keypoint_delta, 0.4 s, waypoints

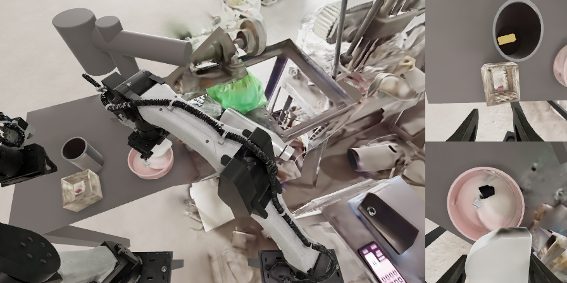R -177 482 291, -17 98 14, 52 -3 85, 67. L -435 444 190, -8 97 23, 94 0 34, 39. Camera 623, -1 85 53, 100 1 0

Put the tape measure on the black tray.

R507492503508499507496501489 L500500499505500502496500499
